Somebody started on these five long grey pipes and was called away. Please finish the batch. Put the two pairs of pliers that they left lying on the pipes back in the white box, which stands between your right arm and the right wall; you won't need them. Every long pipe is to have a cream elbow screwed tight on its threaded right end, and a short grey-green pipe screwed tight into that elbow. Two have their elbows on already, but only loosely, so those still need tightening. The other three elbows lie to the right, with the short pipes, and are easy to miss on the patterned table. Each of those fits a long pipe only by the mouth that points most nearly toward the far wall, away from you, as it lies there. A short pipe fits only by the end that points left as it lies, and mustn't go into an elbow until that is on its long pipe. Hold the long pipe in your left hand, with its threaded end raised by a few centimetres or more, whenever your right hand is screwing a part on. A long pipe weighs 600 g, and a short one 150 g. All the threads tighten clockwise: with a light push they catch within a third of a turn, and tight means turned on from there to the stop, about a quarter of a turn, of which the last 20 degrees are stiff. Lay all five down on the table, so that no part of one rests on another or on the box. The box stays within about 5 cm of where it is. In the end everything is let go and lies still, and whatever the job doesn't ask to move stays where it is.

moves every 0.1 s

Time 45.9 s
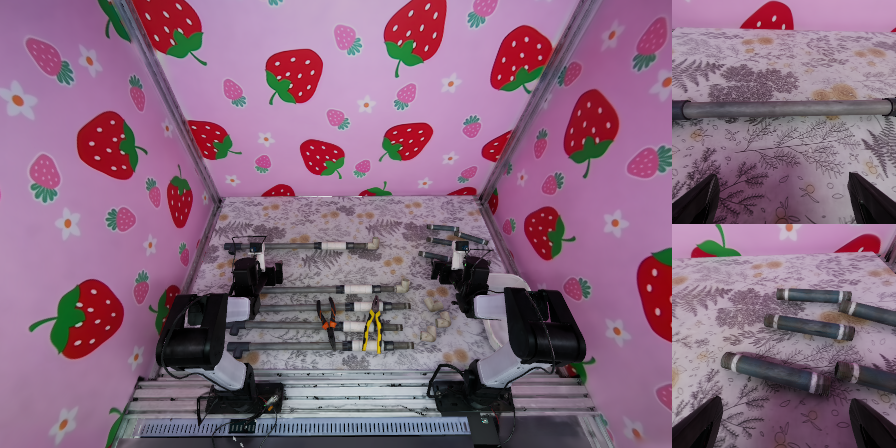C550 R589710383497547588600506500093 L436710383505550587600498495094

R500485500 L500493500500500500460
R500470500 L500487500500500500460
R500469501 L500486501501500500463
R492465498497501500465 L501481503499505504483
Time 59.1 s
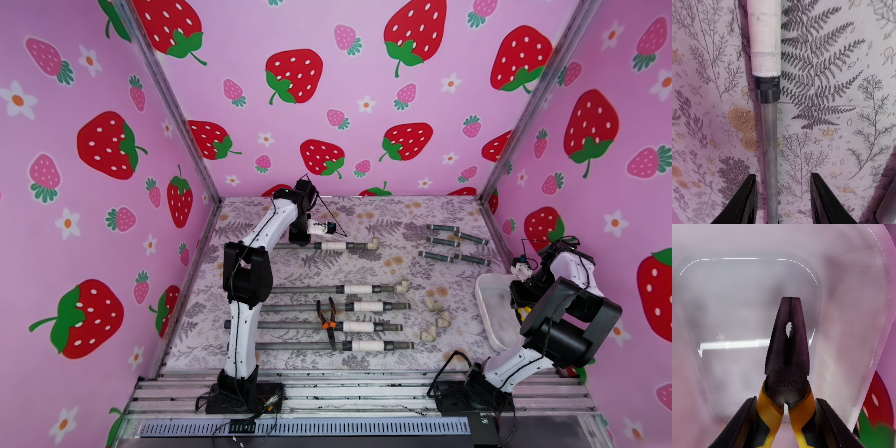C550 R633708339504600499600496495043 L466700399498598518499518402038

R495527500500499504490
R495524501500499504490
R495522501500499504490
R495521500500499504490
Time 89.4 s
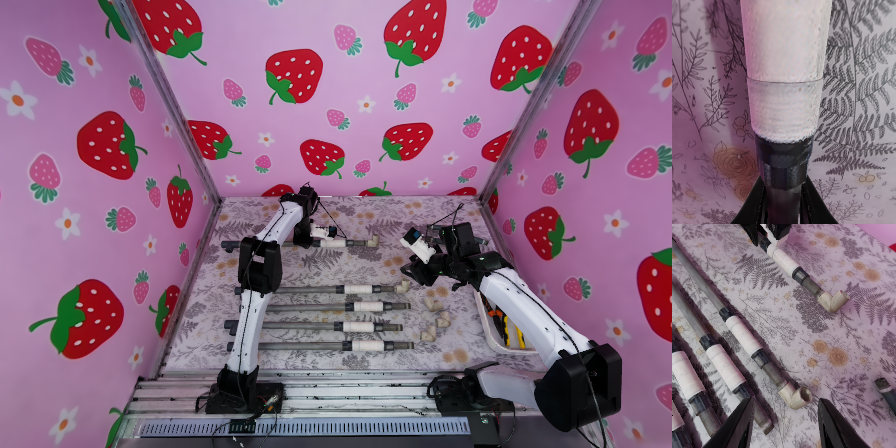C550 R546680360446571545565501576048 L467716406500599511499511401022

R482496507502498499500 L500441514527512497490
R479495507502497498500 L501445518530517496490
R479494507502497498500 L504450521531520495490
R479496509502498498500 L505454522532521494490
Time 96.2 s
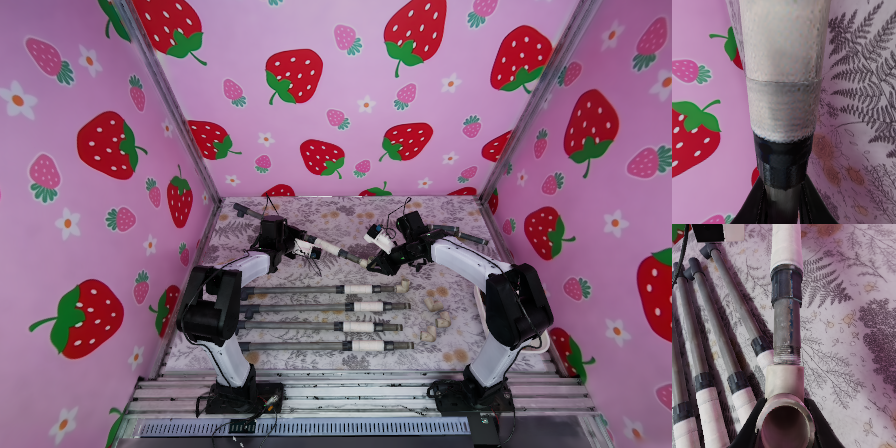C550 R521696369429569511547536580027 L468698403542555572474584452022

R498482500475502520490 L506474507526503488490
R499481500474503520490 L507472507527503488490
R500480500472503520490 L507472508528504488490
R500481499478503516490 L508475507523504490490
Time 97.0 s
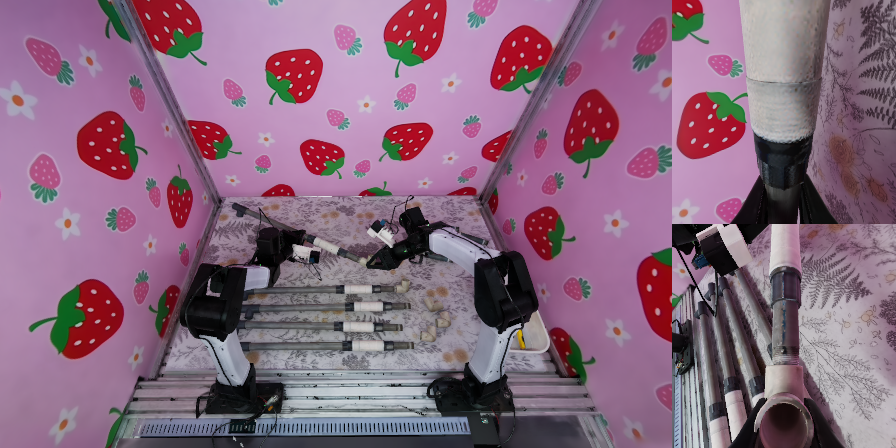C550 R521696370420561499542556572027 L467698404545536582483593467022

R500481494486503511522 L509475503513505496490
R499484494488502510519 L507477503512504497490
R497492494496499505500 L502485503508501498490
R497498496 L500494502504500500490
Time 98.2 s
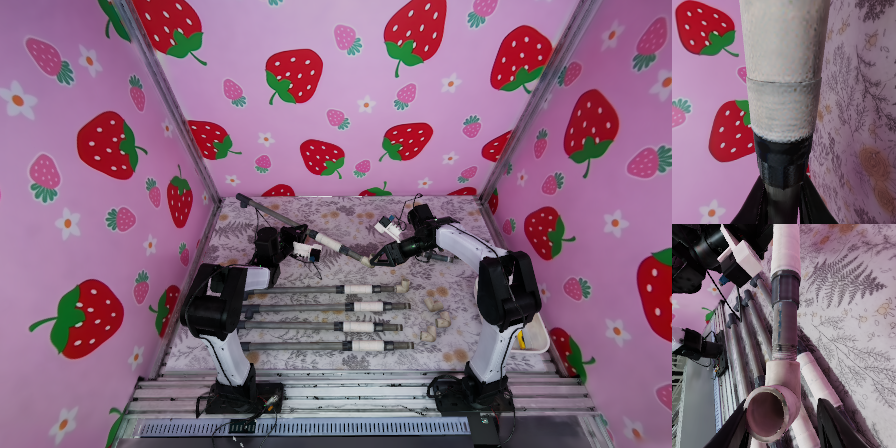C550 R524689369414551494537570561047 L470691404551525582486597480022

R512494501 L498502501
R511493501 L498502501
R509494501 L498502501
R505495500 L499502500
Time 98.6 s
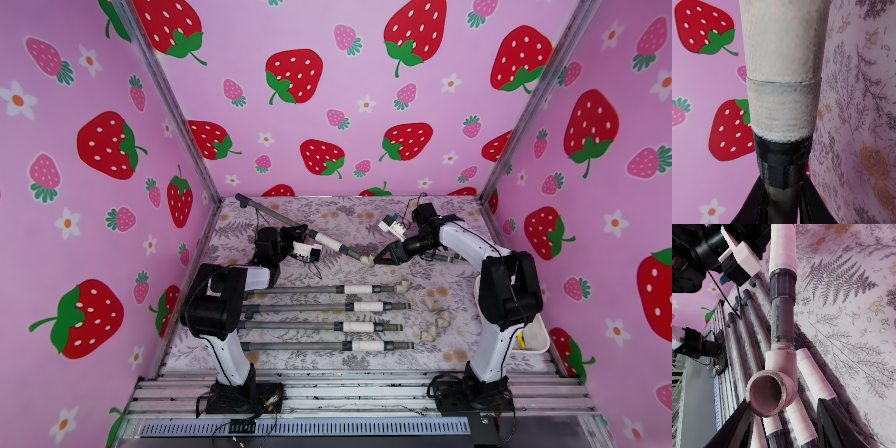C550 R527688369415552494538570561047 L470691405551525583486597480022

R503496499 L499502500
R502497499 L499502500
R502497500
R502497500
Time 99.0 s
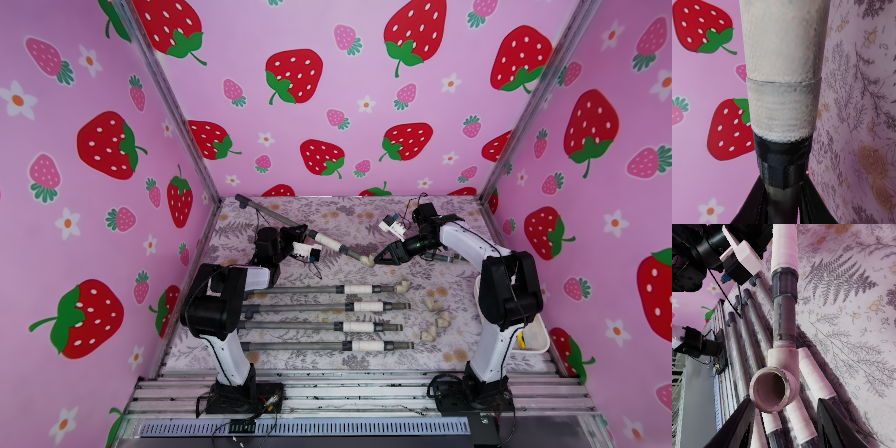C550 R527688369415552494538569561047 L470691405550525583486597479022

R502497500
R502497500
R502497500
R502497500
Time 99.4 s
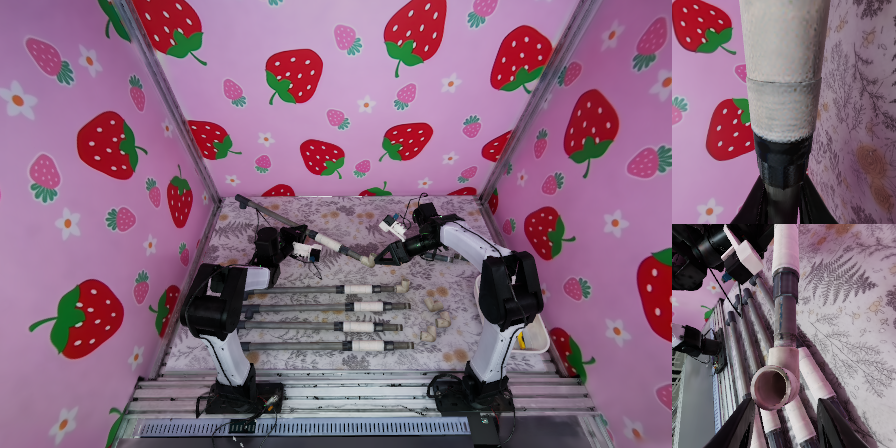C550 R527688369415552494537569562047 L470691405550526583486597479022

R501497500
hold
hold
hold
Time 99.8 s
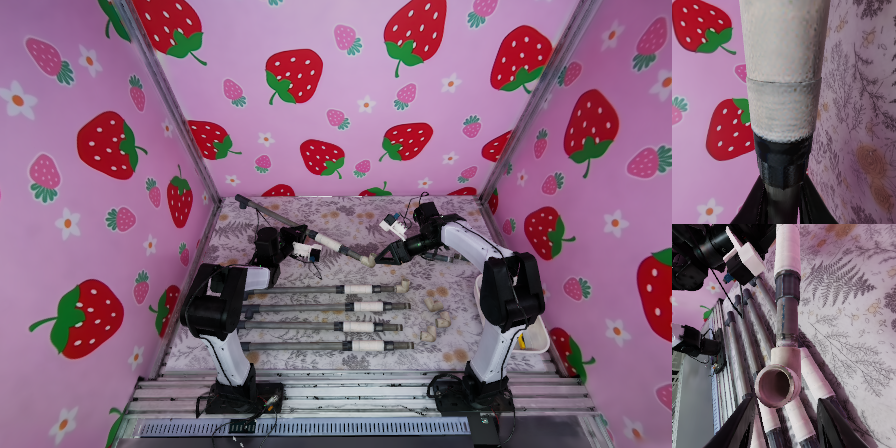C550 R528687369415552495538568563047 L470691405550526583486597479022

hold
R510497501495507499490 L499495506503500496490
R520493503491514497490 L497491511505500493490
R529495504487520496494 L497486517508500490490
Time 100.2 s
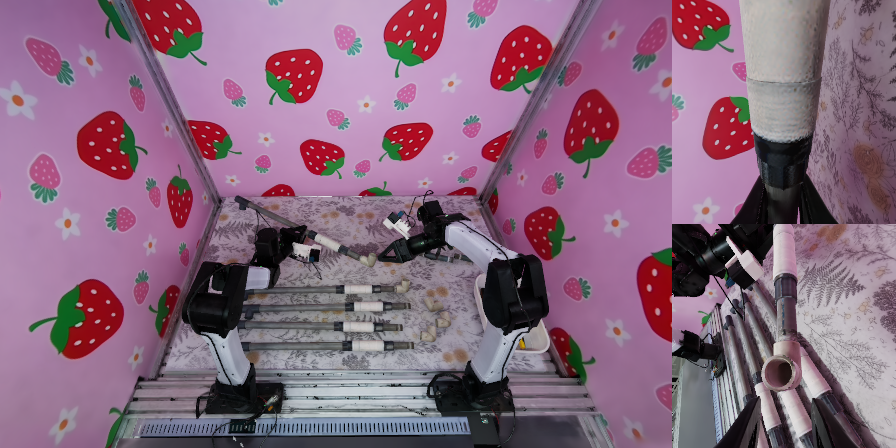C550 R531685370415553500543569559038 L469694406549526583487597478022

R532502504484524496500 L497477520510501488490
R531511504482525495500 L500466522514502486490
R530517506482525495500 L502457523517504486490
R529517509483525495500 L503454523518504485490
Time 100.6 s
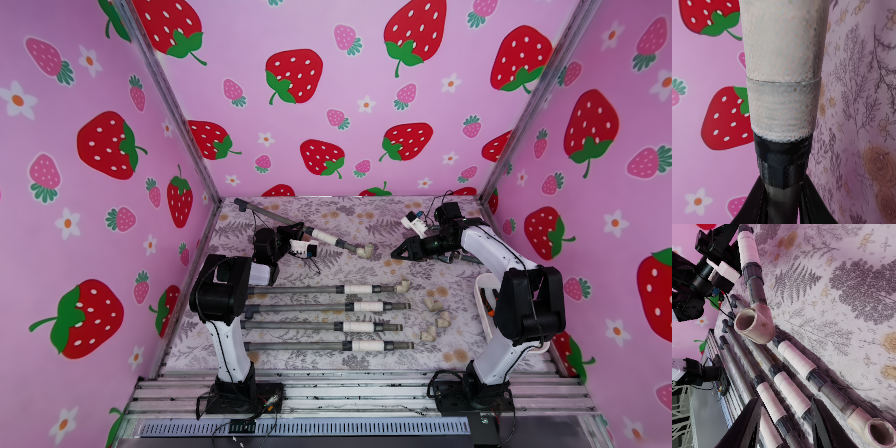C550 R541685371419558512558573536038 L466694411550517585497598481022

R529516509483526496500 L503455521517504485490
R529516510484526496500 L502458519516504485490
R529516510484526496500 L501461518516504486490
R528516511484526496500 L501462518515503486490
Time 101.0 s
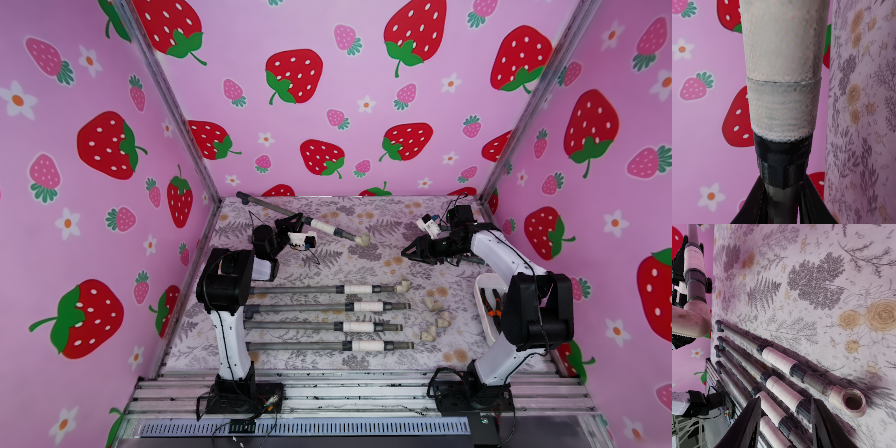C550 R551688374426564522567574510038 L466688418552503585509599491022

R528517511484526495500 L500462518515503486490
R527517511484527495500 L501465512513503489490
R528518511484527495500 L501469506511502493490
R527518512484527496500 L501473501509502495490
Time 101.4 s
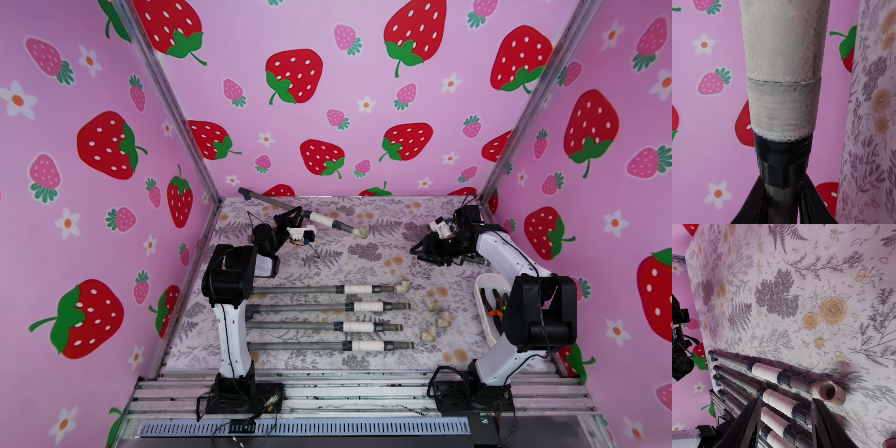C550 R558691376435570529570570487038 L466685421553494585517599496022

R527518513484527496500 L502476500508502497490
R526518514484528495500 L502479501507501497490
R526518516485528495500 L501480501506501498490
R526518518485528495500 L501483501506501498490
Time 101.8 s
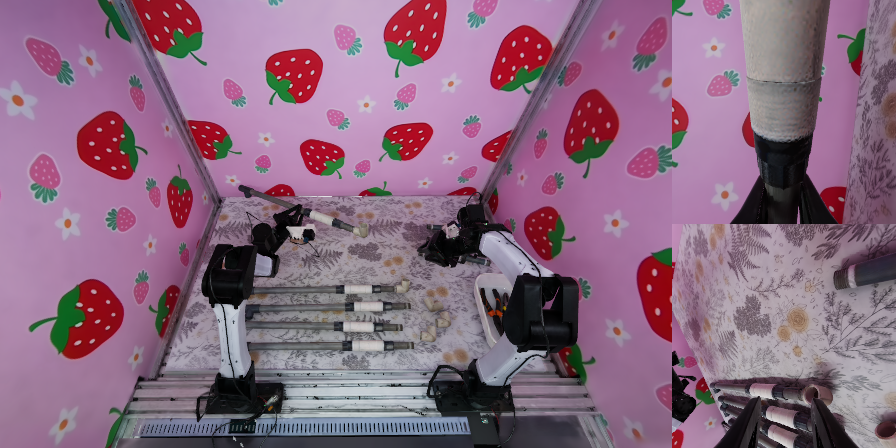C550 R565694379446577533566564460038 L466683421553491584518598499022

R526519519484528495500 L501487501504501499490
R525521519484528495500 L500492500
R524521517483529495500 L500498500
R524522515483529495500
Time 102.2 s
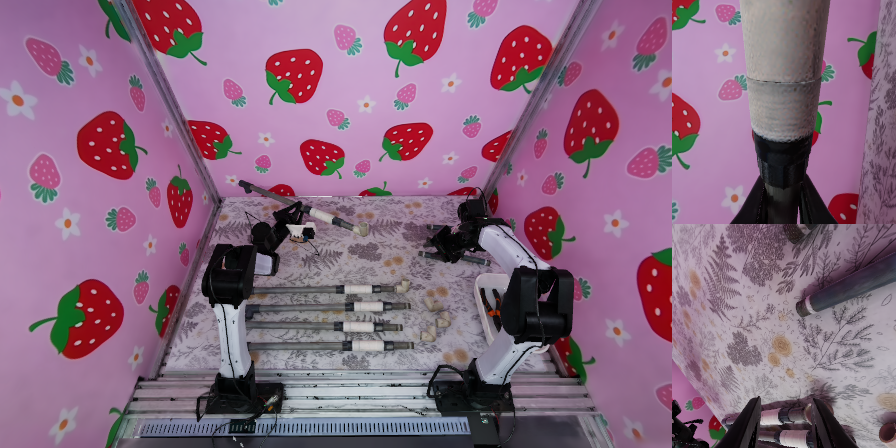C550 R572697385460584535555553435038 L466679421554486583519598504022

R524522515482529495500 L499502500
R523522514482529495500
R523523512482529495500
R522524509482529495500
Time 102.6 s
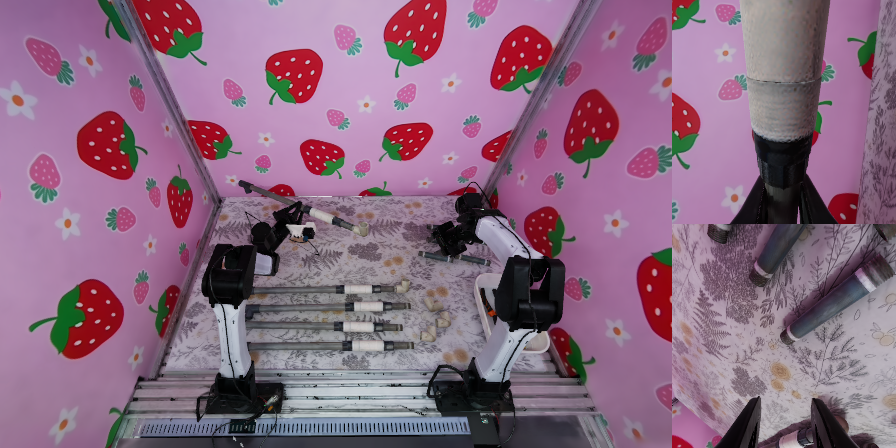C550 R578699390471590532538542417038 L466679421554486583520598504022

R521525508482529494500
R520526507481529494500
R519527506481529494500
R517529502481529494500
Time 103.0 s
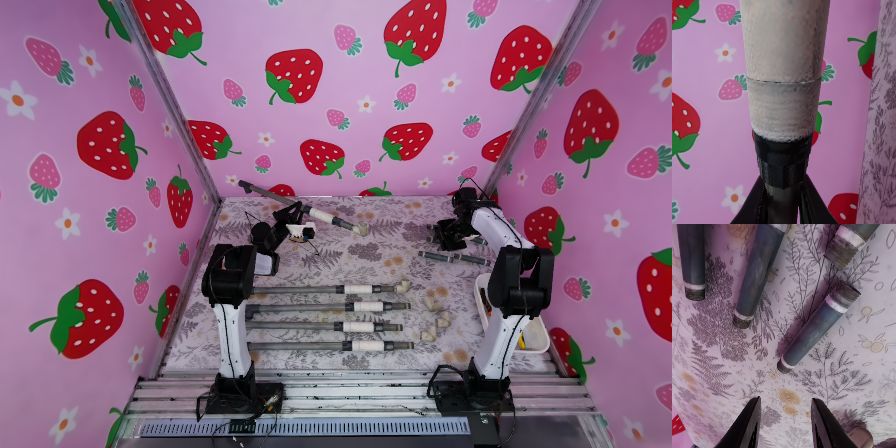C550 R583703394482595525517528405038 L466679421554486583520598503022

R515531499481529494500
R511527496485522495500
R507526495486520495500
R504524493486519495500
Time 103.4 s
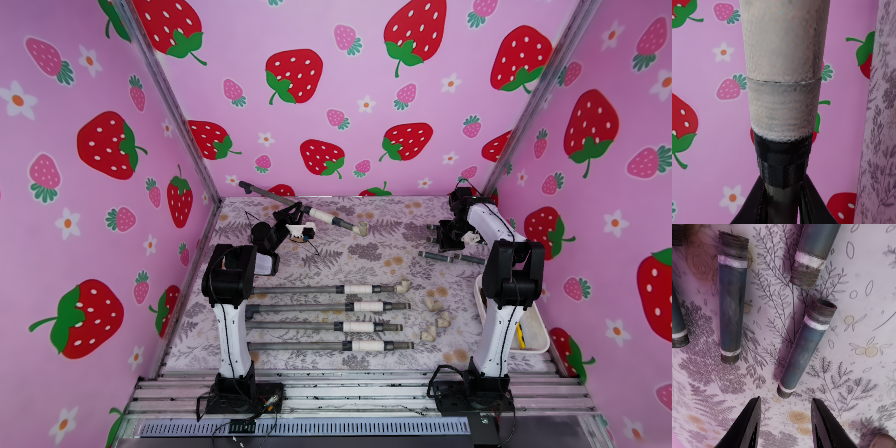C550 R586707395489598517497517402038 L466679422554487583519598503022

R502524495487518495500
R501523494489514495500
R502523492489513495500
R503522493488514495500
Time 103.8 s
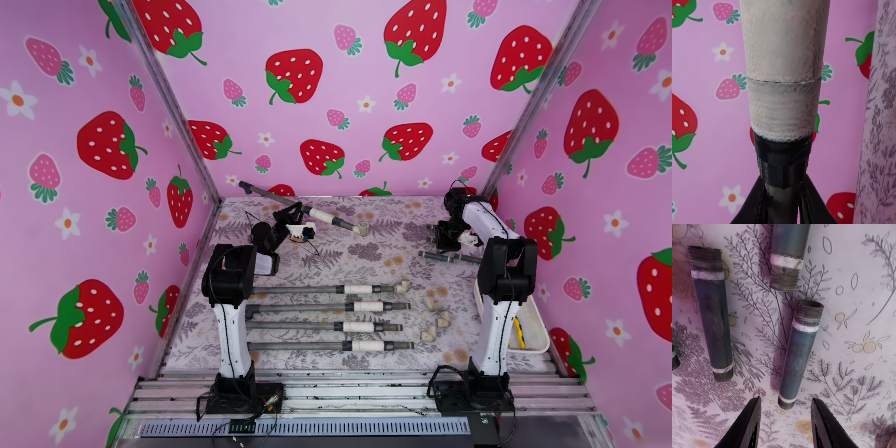C550 R586710395493599512485511402038 L466680422554487583519598502022

R503523495488515495500
R502524493488515495500
R501522491489511496500
R501518491491507496500
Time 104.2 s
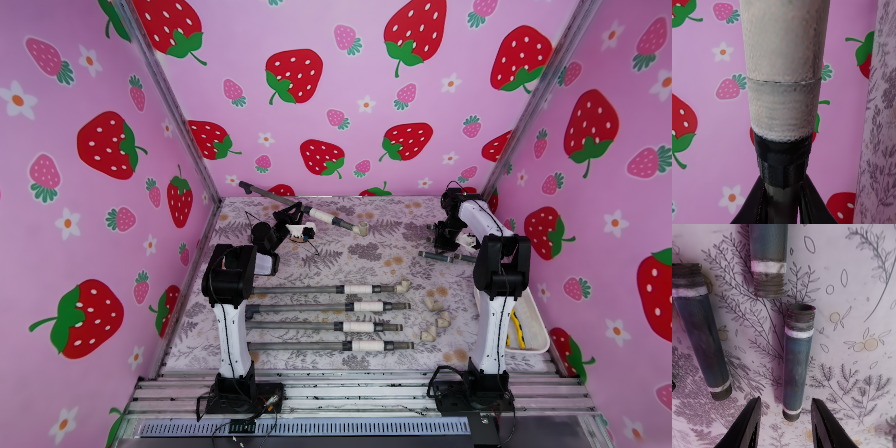C550 R586712395495600507474505403038 L466680422554487583519598502022

R502515493493505496500
R502514493494503497500
R501515493494503497500
R501515494494502497500
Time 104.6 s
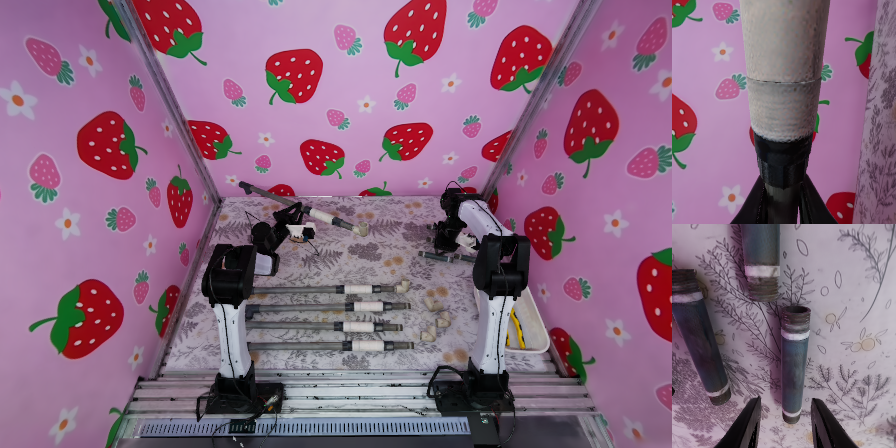C550 R587713395496600506472504404038 L466680422554487583519598502022

R501514494495502497500
R500509496496501498500
R501503498
hold
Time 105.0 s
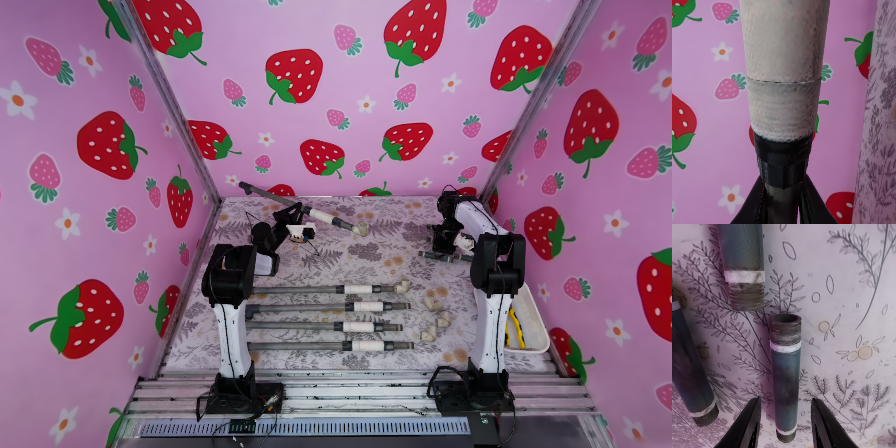C550 R586716393498600501471500404038 L466680421554488583519598502022

hold
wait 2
R498511501 L500498500
R497522501500499501500
R497525500
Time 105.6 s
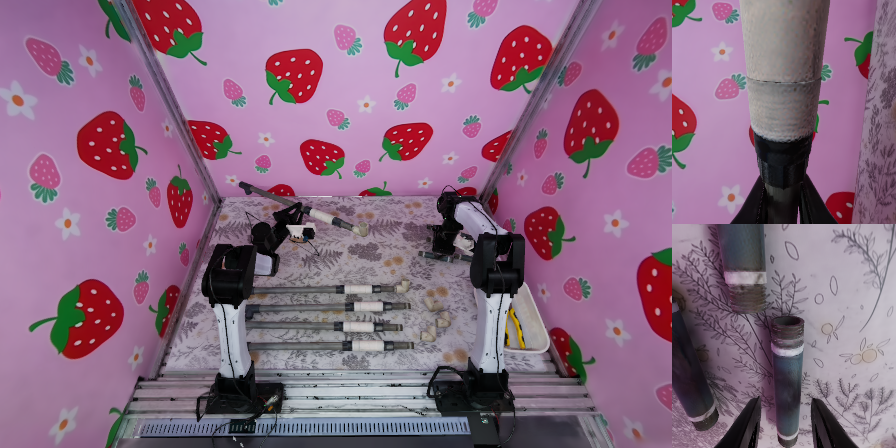C550 R587718394499600501471500404038 L466680421554488583519598502022

R497524499
R497518501
R497513502
R497513501
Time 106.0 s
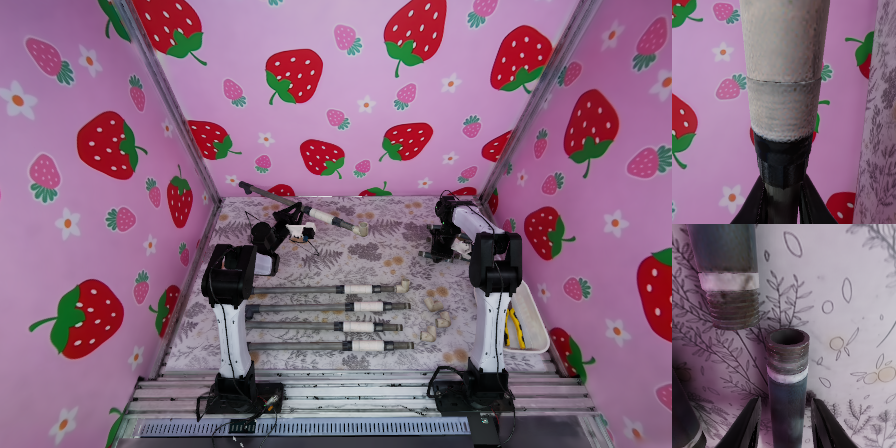C550 R587723394499600501471500404038 L466680421554487583519598502022

R497515499
R497512499
R497511499
R497511499500499501462
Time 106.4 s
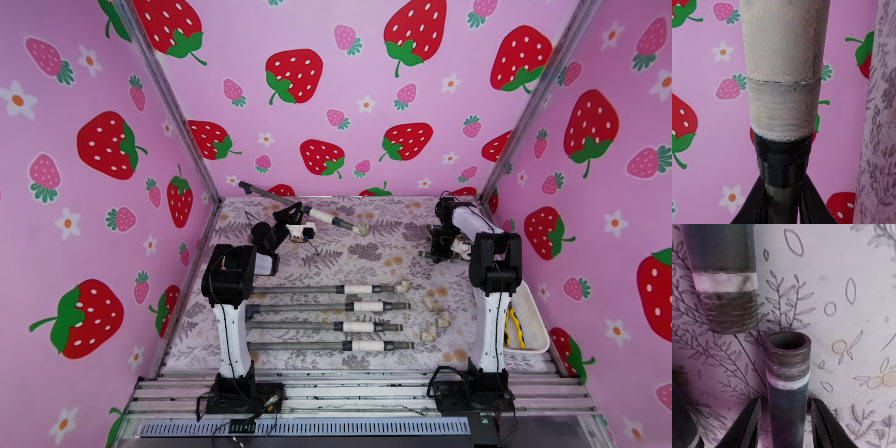C550 R587723394499600501471500404038 L466679421554487583519598502022

R497511499500499501462
R498511499500499501480
R498511500500499501480
R498511499500499501480
R498488498
R498466498
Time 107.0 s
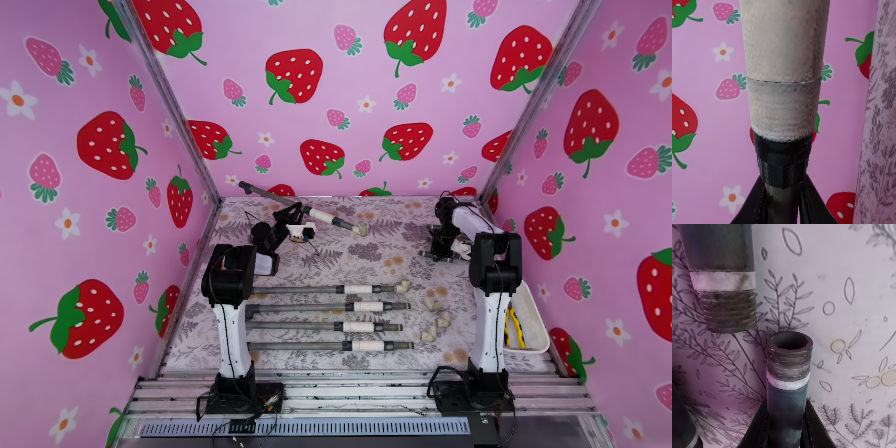C550 R587723393499600501471500404020 L466679421554487583519598502022

R498466499
R498470500
R498481497
R498485496
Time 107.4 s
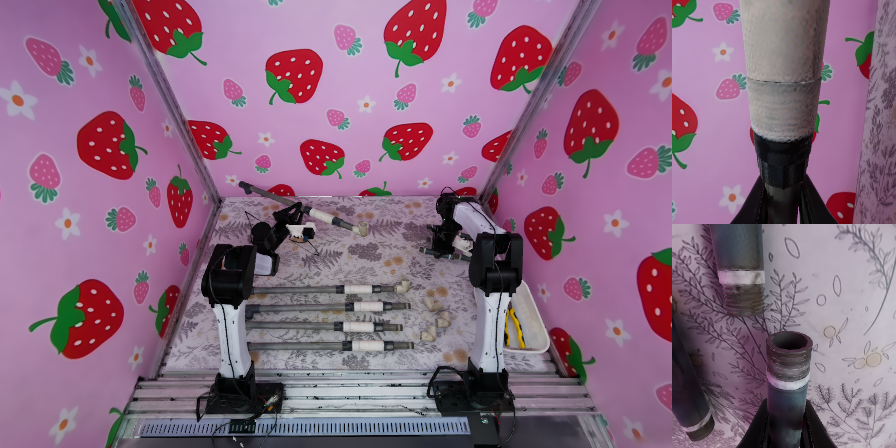C550 R587719394499600499471499404020 L466679421554487583519598502022

R498485498
R498485500
R498485501
R498486502
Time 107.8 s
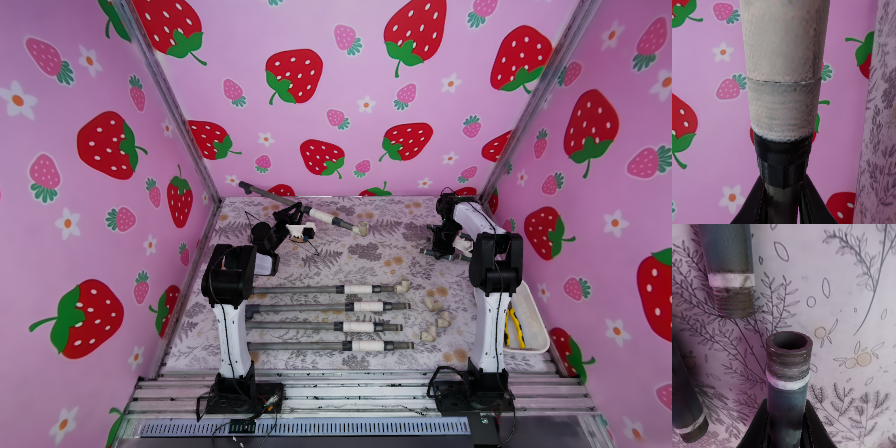C550 R586718392499600498471497404020 L466679421554487583519598502022

R498487503503499501490
R498490503
R499495502
hold
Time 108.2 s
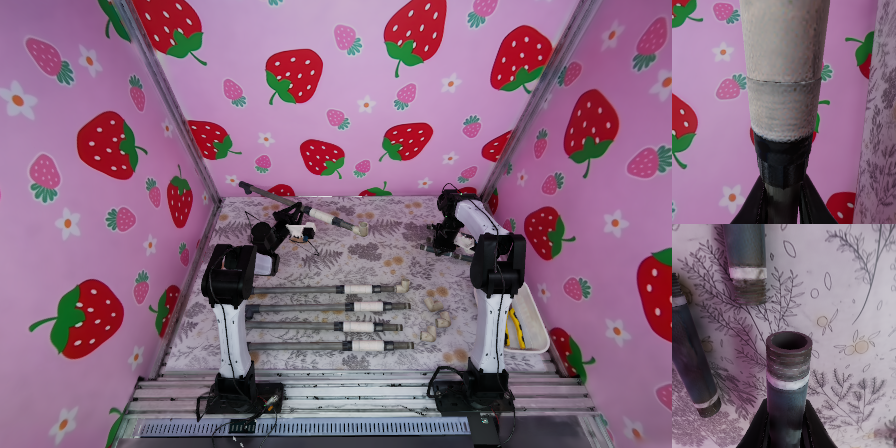C550 R586714394498600501471500404020 L466679421554487583519598502022

R499503499
R500503499
R500503500
R500503500
R500502500
R500503500
R500502500
R500502500
R500502500
R500496500504494503490
R500490500508488507490
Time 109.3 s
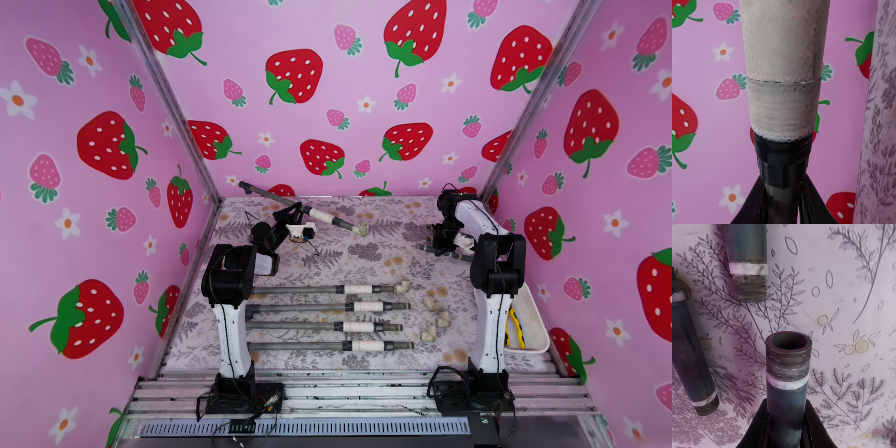C550 R585715393496600501475500403020 L466679421554487583519598502022

R500484501512483510490
R500476504516481511490
R499473508519480511490
R496475507519478511490
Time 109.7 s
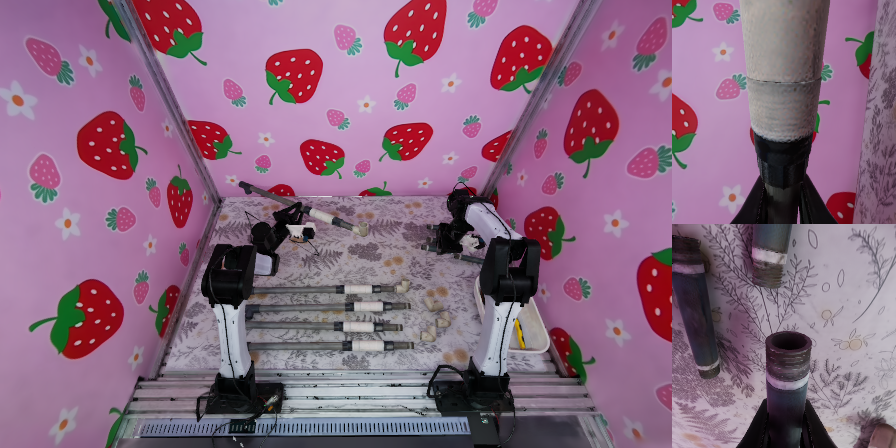C550 R585709392486598511491510401020 L466679421554487583519598502022

R492477507519477510490
R489479507519477510490
R488478506520477510490
R487476507521477510490
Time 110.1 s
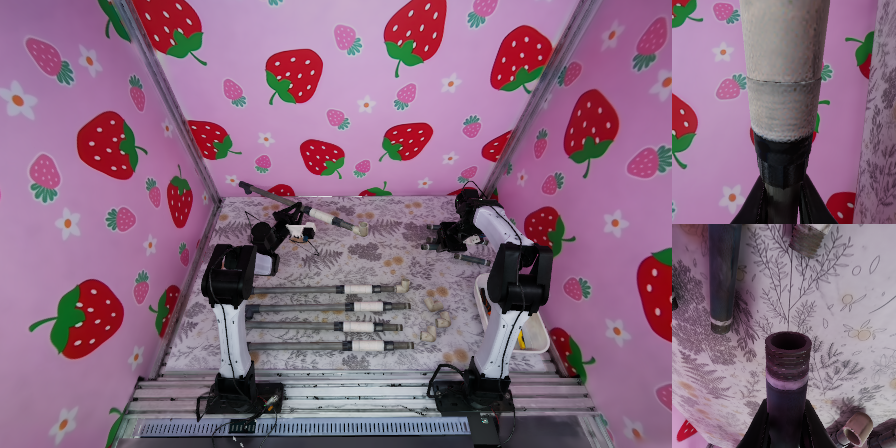C550 R583704391475595519509522403020 L466679421554487583519598502022

R487474507522478510490
R486473508523478509490
R485473507523478509490
R484472507524477509490
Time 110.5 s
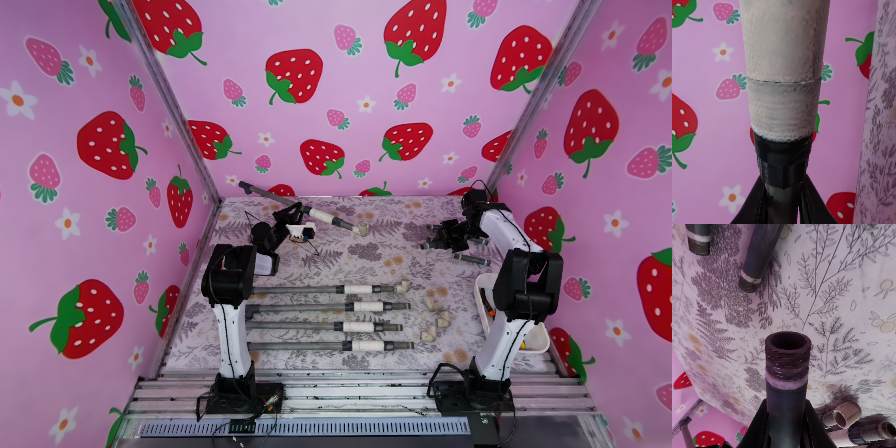C550 R578698391461588528528540413020 L466679421554487583519598502022

R483471507524477509490
R483471506525478508490
R482470506525478508490
R481468505526478508490
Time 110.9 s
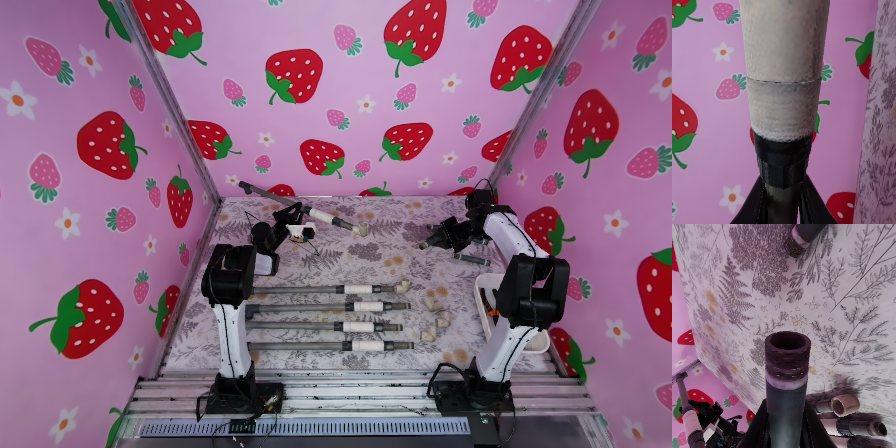C550 R574692390449579533541556428020 L466679421554487583519598502022

R481467506527478508490
R481467505527478508490
R481466504527479508490
R480465504528479508490
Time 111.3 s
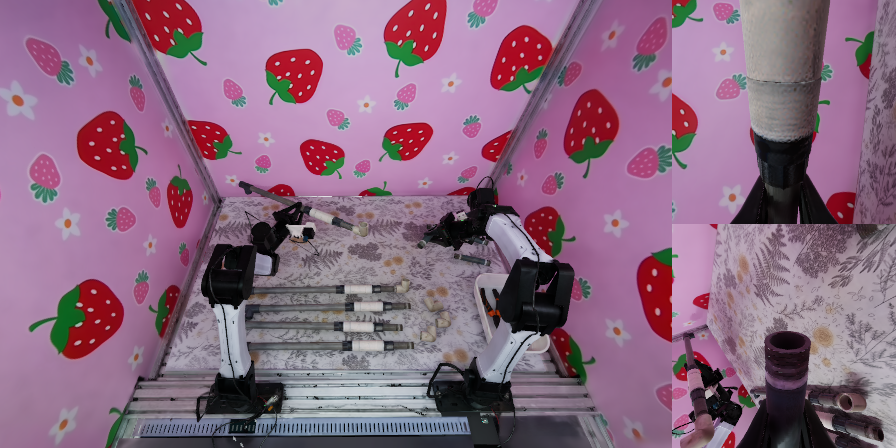C550 R569686390440571536549569447020 L466679421554487583519598502022

R479464503528479508490
R478463502529479507490
R476462502529479507490
R475462501530479507490
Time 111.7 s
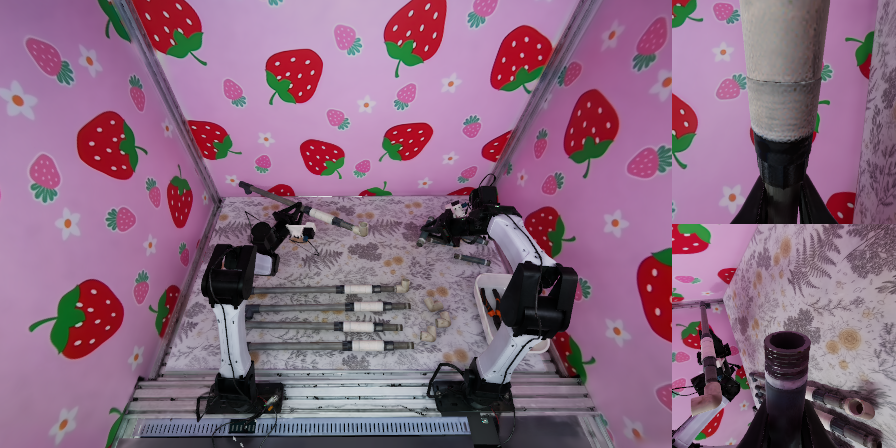C550 R564678390429560538554580474020 L466679421554487583519598502022

R472462501530478508490
R471461500530478508490
R471461500531479508490
R471459501532479508490
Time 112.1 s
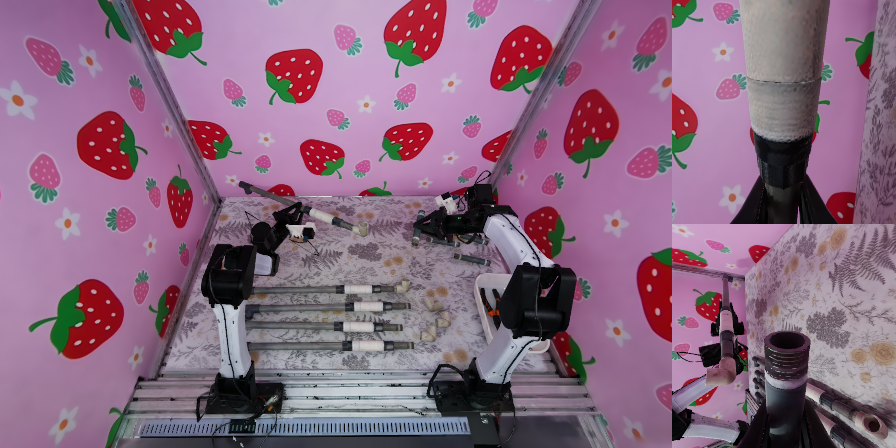C550 R557673390421551535553585497020 L466679421554487583519598502022

R470457501533479508490
R470456501533480508490
R469455501533480508490
R469453502534480508490
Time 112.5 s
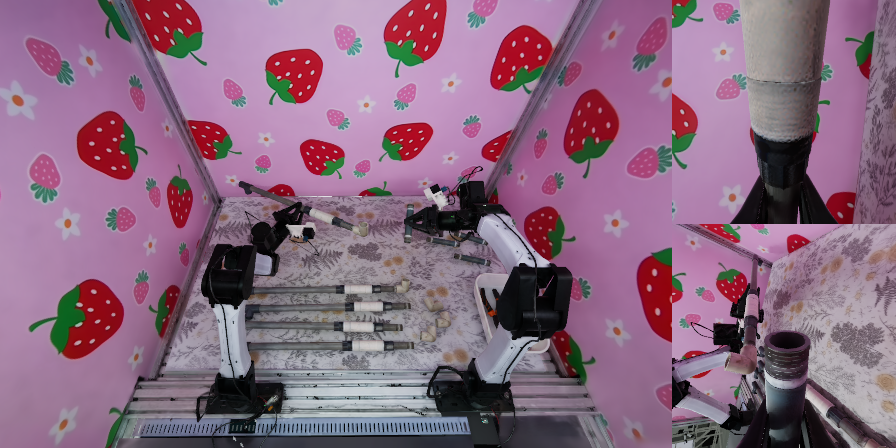C550 R548665389413539530547584527020 L466679421554487583519598502022

R468453502535480509490
R467456503534481509490
R467461503533481509490
R467463503533481509490
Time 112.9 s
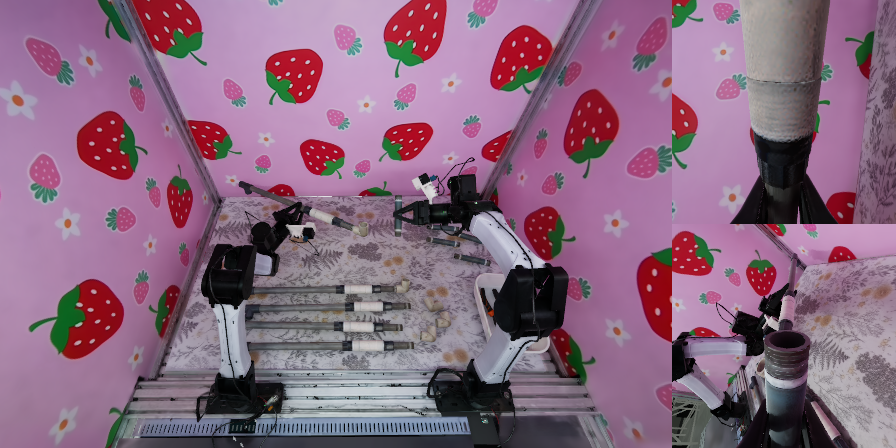C550 R538656389407528524537575555020 L466679421554487583519598502022

R466465504533481509490
R466469504532482509490
R465470504532482508490
R467470503531483508490
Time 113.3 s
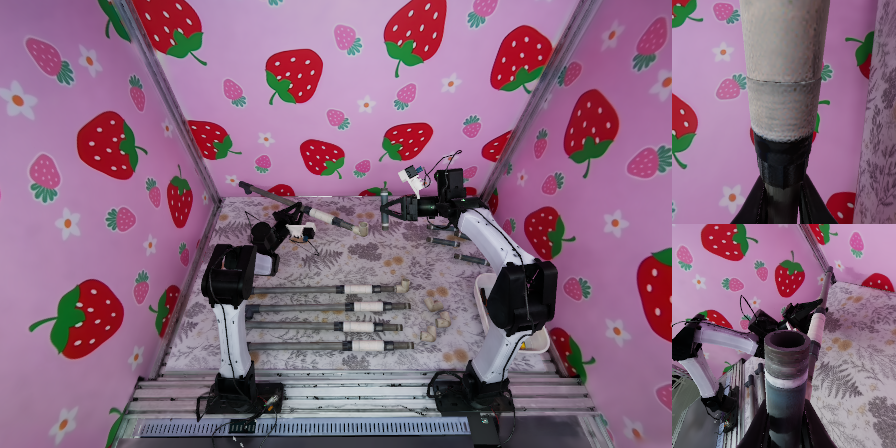C550 R527649389403519515524560576020 L466679421554487583519598502022

R477475503525487507490
R480478502523488507490
R482482502521489507490
R481483503520489507490
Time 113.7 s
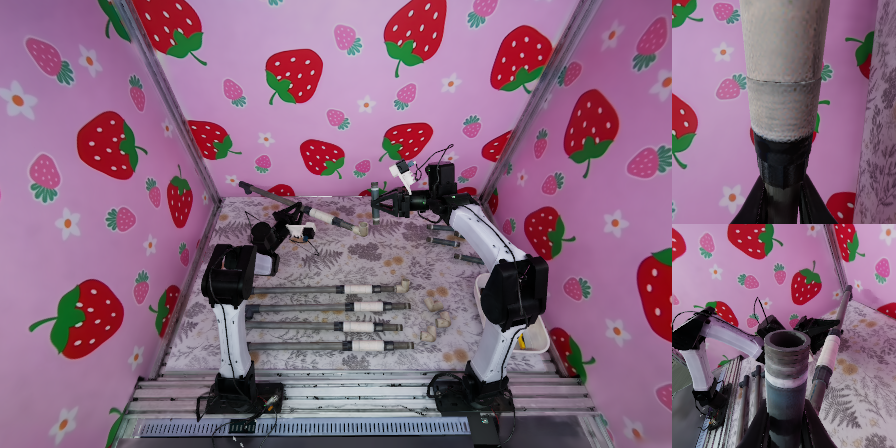C550 R521645390402515509515549586020 L466679421554487583519598502022

R482485501518490506490
R486490501517491506490
R490494500517491505490
R492498500516491505490
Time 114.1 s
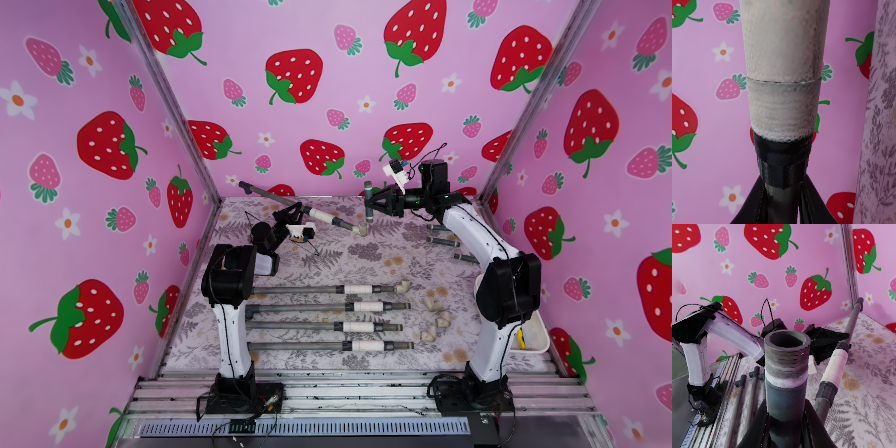C550 R516644389401511504508538592020 L466679421554487583519598502022

R493500500515492505490
R493501499515492505490
R493500499515492505490
R495502499512493505490
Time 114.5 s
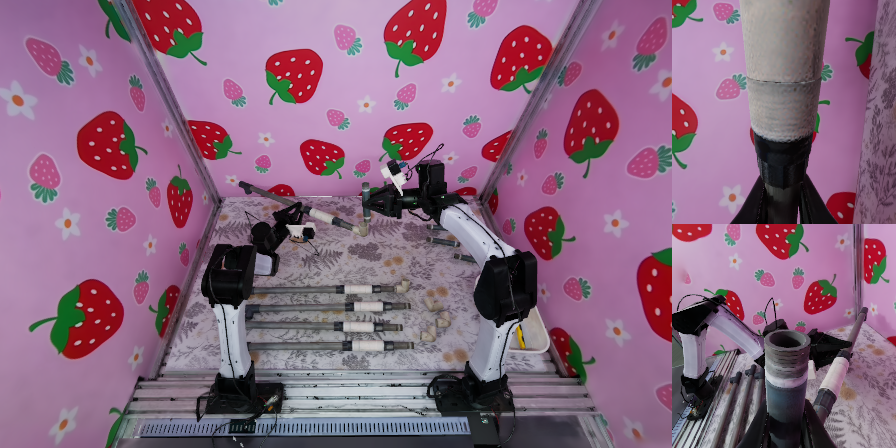C550 R515644389400509500503529596020 L466679421554487583519598502022

R496503500508494504490
R498503501506495503490
R498503501505496503490
R498503501504496503490
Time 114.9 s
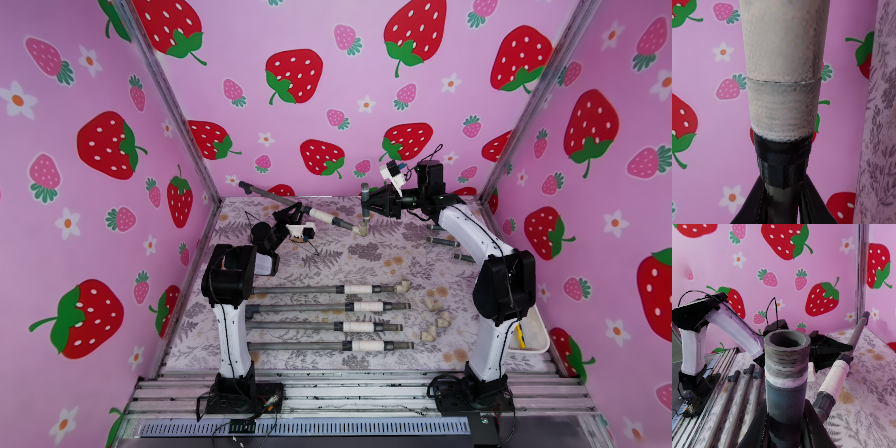C550 R514644389400508499501526597020 L466679421554487583519598502022

R498502501503497503490
R499502500502497502490
R499503500
hold
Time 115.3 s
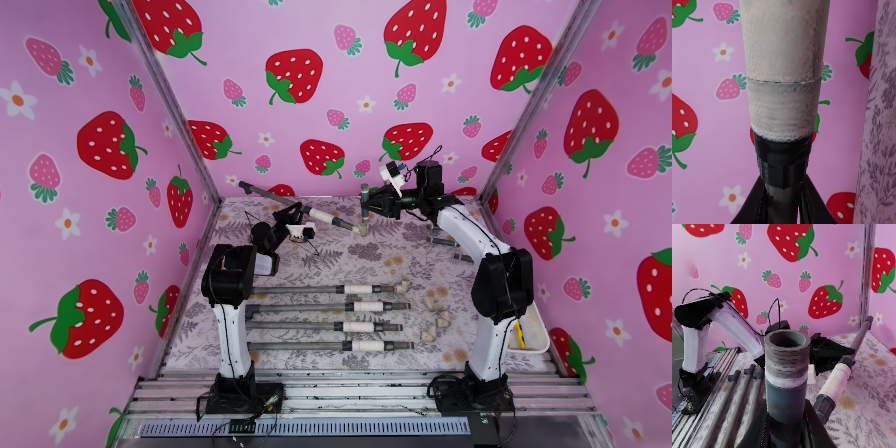C550 R514645389400506497498523597020 L466679421554487583519598502022

hold
hold
hold
hold
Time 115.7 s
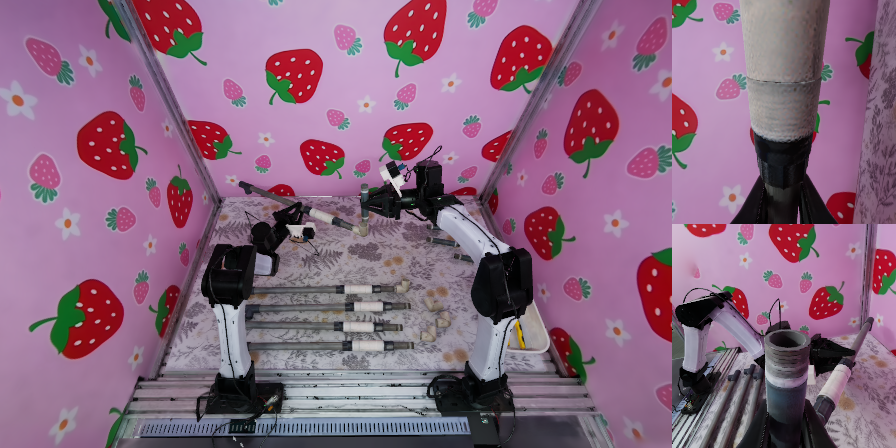C550 R514645389400506496497522597020 L466679421554487583519598502022

hold
R499503498
R497506496501500500490
R498510496
R499510496
R501510497
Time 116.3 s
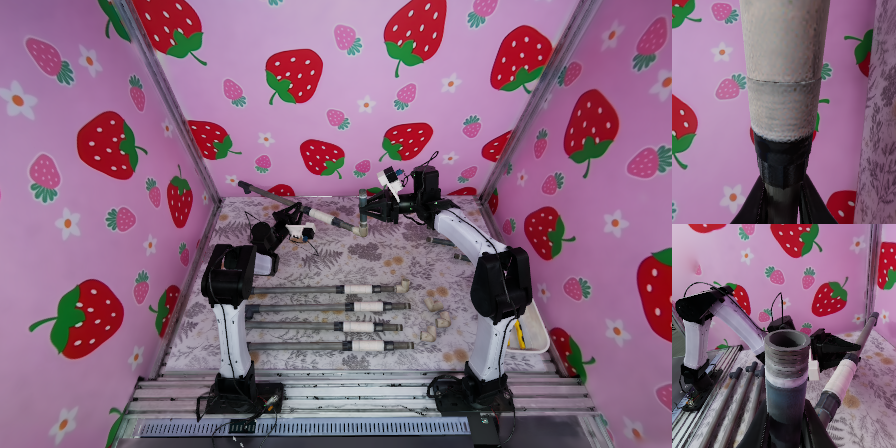C550 R513649388400506494496523597020 L466680421554488583518598503022

R502512497
R502508497 L502498500
R502504498 L501497500499500496490
R502502500499506498490 L501496500499500496490
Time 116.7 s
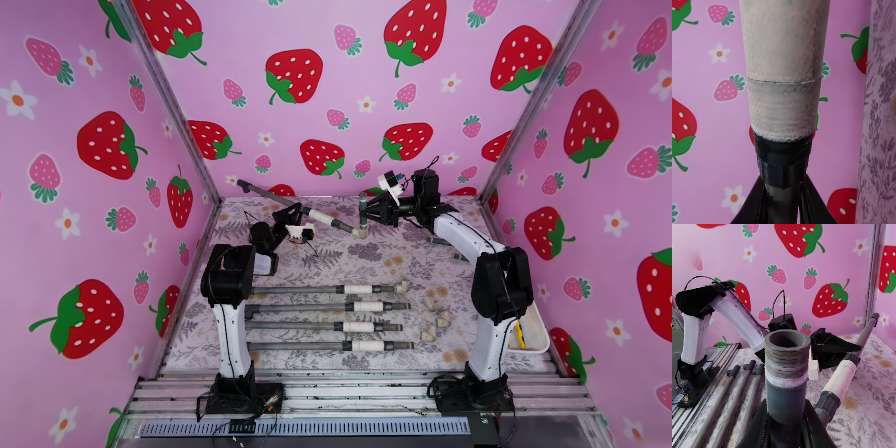C550 R513651387400505494495519598020 L465680421554489583516599503022

R501503500498510497490 L501497500499500496490
R501503502498516496490 L501497500499500496490
R501504504497520495490 L499497501500499496490
R500505506497525494490 L497497501500499497490
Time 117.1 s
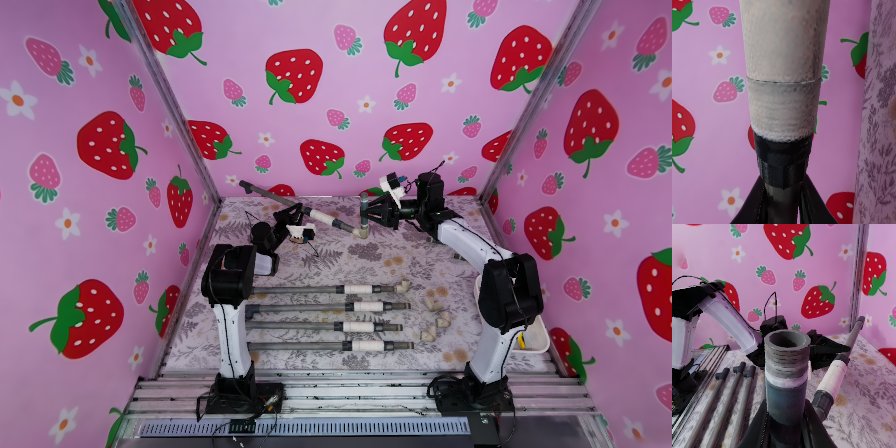C550 R514649386400506505506516599020 L467680421555489583517598502022

R500507508496528494490 L497497501
R501509509495531494490 L496497501
R502510511495532494490 L497498501
R502512512494533494490 L497498501
